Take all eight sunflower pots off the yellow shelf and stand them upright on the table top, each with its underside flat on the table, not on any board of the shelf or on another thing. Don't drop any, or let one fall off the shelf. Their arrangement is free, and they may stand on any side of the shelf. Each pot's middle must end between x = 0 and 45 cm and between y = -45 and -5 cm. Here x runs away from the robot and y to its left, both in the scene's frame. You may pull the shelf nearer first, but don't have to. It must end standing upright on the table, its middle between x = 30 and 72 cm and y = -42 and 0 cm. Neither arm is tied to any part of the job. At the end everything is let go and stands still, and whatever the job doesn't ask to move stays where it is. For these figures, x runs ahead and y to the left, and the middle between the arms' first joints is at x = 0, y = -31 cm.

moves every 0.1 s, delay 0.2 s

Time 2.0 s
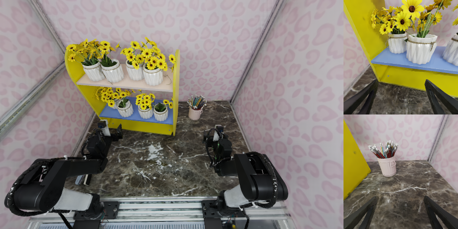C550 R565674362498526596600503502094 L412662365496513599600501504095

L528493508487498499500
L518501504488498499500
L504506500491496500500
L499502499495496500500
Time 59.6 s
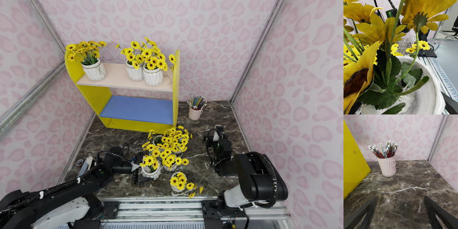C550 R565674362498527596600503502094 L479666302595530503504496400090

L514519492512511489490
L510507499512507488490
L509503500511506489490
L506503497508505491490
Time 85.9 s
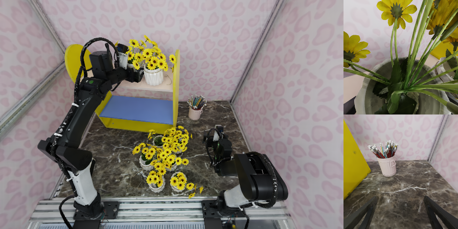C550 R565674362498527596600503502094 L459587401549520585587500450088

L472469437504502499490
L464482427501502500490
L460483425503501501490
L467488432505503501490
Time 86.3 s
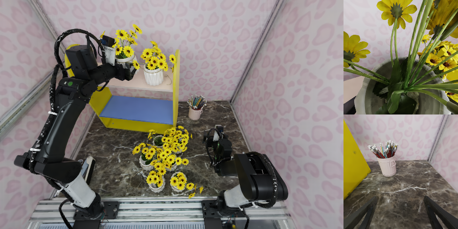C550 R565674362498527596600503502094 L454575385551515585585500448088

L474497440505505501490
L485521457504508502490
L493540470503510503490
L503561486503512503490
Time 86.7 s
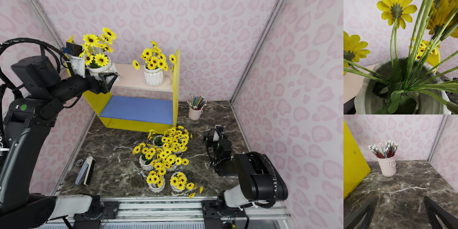C550 R565674362498527596600503502094 L442570363551511585586502448088

L510568495504513503490
L515569503507514502490
L517564506510515502490
L518559508512515501490
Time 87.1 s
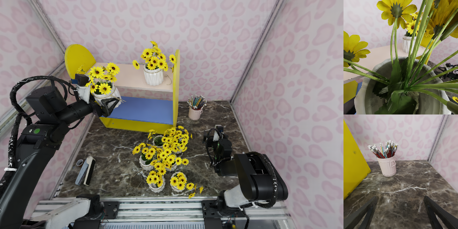C550 R565674362498527596600503502094 L440595354560517578579500439088

L519555508514515501490
L520556509514515501490
L520562510513515501490
L520568510511515501490
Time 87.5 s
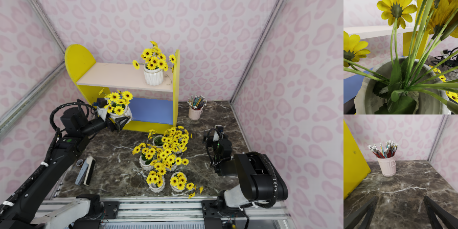C550 R565674362498527596600503502094 L445623355569518570571500429088

L521569508511515501490
L521568506511515501490
L519567505511514501490
L516563503511511501490
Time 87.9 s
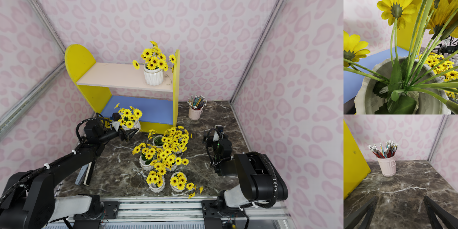C550 R565674362498527596600503502094 L450651357578519560561499421088

L513561502510509501490
L509549500509507500490
L505539500508505500490
L503530497506504500490
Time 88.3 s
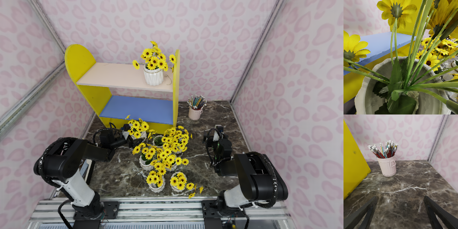C550 R565674362498527596600503502094 L454675358582520553555499416088

L502526495504503500490
L502523492500503500490
L502521490498503500490
L502514491498503500514
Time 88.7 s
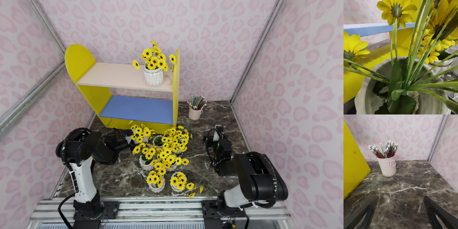C550 R565674362498527596600503502094 L455688358583520552553500415088

L502511492498502500506
L501510492498502500506
L501514492496502500500
L501517491494502500500
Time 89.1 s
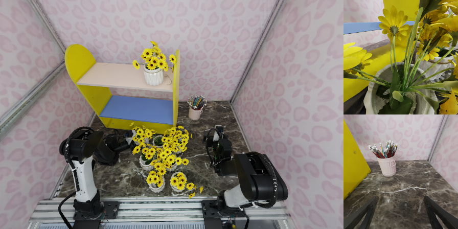C550 R565674362498527596600503502094 L455690358584519551552501415093

L501518491493502500500
L500518492493501500500
L500515493494501500500
L500511495495500500500
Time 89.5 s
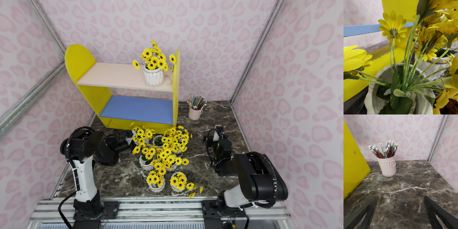C550 R565674362498527596600503502094 L455690357584518551551502414093

L500506497497500500500
L500503499
L500502499
L500502500
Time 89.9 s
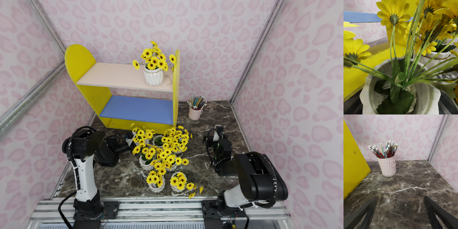C550 R565674362498527596600503502094 L455692356585519550551500414093

hold
hold
hold
hold
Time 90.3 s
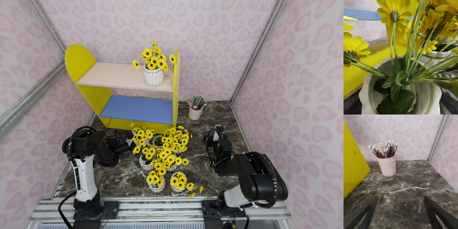C550 R565674362498527596600503502094 L455693356585520549551499414093

hold
L496495499499500500500
L493490498497500500500
L491481496497500500500
L490469495498500500500
L486454496500499500500
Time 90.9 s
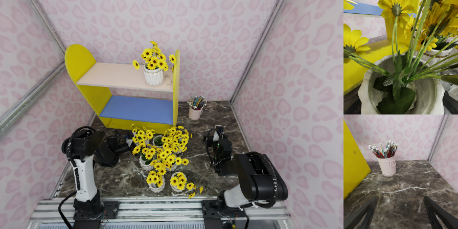C550 R565674362498527596600503502094 L455694354585522548551495414093

L484447496500498501500
L484437498500493503500
L486433500500489504500
L494430502498484504500
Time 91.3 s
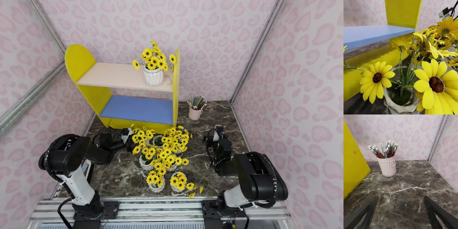C550 R565674362498527596600503502094 L451679354584522550552495415093

L500429507497480503500
L507427510496476502500
L508425511495474502500
L505424511495471501500
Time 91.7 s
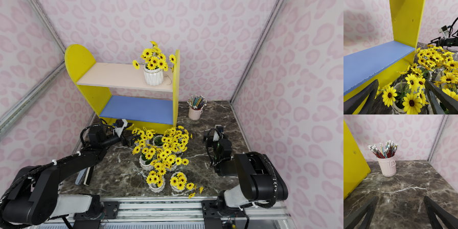C550 R565674362498527596600503502094 L452654353577521560561501421093

L501423511496469501500
L499423509496469501500
L498422508497469501500
L501419508498471500500
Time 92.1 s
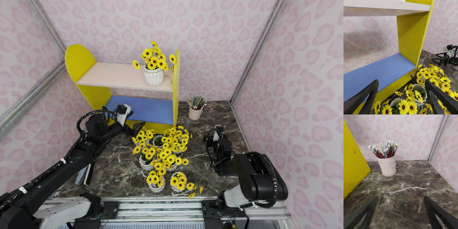C550 R565674362498527596600503502094 L461628355565522573575501433093

L505419509499474499500
L507436516498478499500
L507450520498482499500
L499473521498486500500
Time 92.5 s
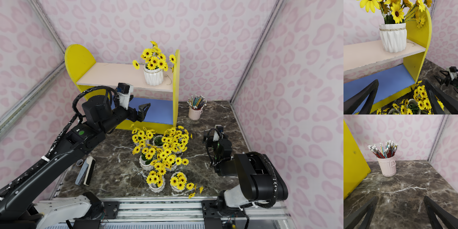C550 R565674362498527596600503502094 L469599357551520584586501448093

L495487519499489500500
L490492511500492500500
L490488505502494498500
L490481500504495497500
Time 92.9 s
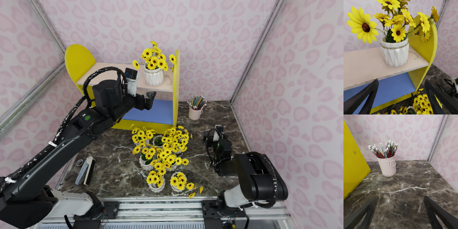C550 R565674362498527596600503502094 L474593363542524588590501456093

L490479499504495496500
L490479499505495497500
L490478499505496497500
L492481499504497497500
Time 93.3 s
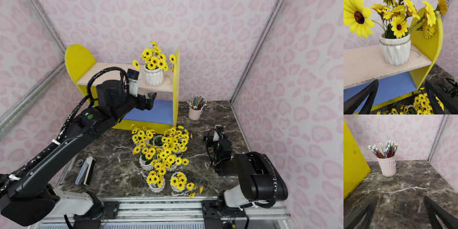C550 R565674362498527596600503502094 L473595364540526588591501458093

L494485499503498497500
L496490498502499498500
L498494498
L498495498
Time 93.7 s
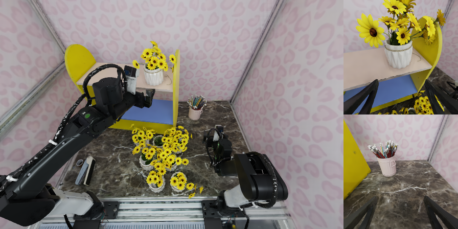C550 R565674362498527596600503502094 L472591364539523589592501460093

L498495498
L499496498
L499497499
hold
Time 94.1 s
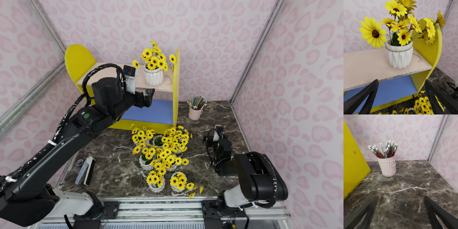C550 R565674362498527596600503502094 L472590364538522590592500461093

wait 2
L504501507
L507502514500502500500
L511504533499501500500
L516510551
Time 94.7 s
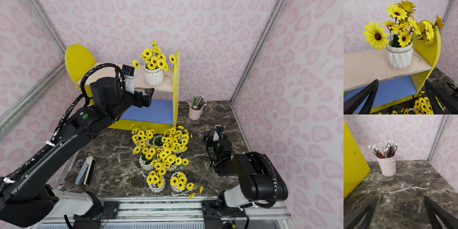C550 R565674362498527596600503502094 L471589364538521590592500461093

L522518559496501503500
L525524558495502504500
L523521547496503503500
L520517539496503503500
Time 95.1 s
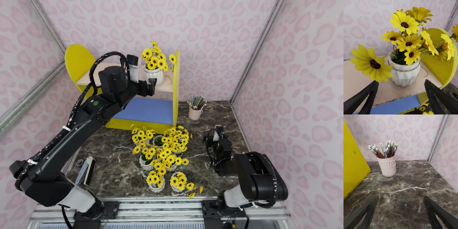C550 R565674362498527596600503502094 L475587378537519591593499463093

L515516529496502503500
L512517523496502504500
L508519512495502504500
L505517505496502504500
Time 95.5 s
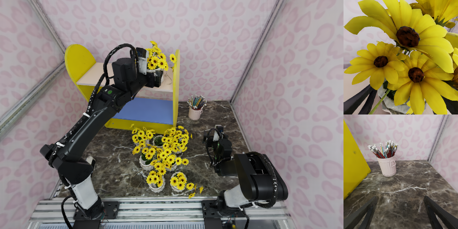C550 R565674362498527596600503502094 L480585390537517591593498463093

L504517503496502504500
L504517503496502504500
L504517503496502504500
L504517503496502504500
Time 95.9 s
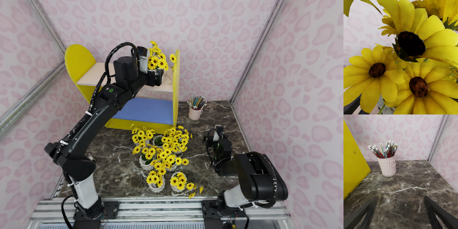C550 R565674362498527596600503502094 L480585391537517591593498463093

L504517503496502504500
L504517503496502504500
L504515504497502503500
L503514504497501503500
L503512504498501502500
L503511504
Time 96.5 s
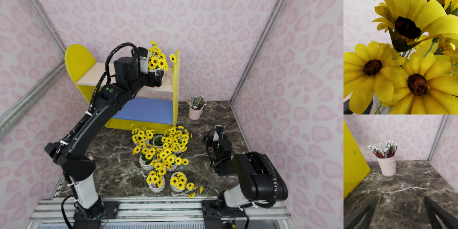C550 R565674362498527596600503502094 L481586391538519591592499462093

L502509503
L501506502
L500502501
hold
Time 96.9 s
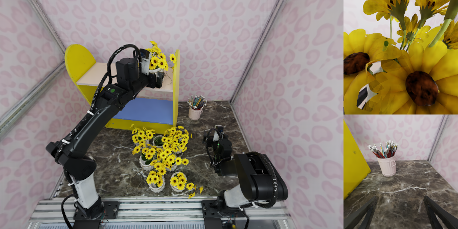C550 R565674362498527596600503502094 L481589391538521590592500461093

L500498500
L500498500
L500498500
L500498500
L500498500
L500498500
L500498500
L500498500
hold
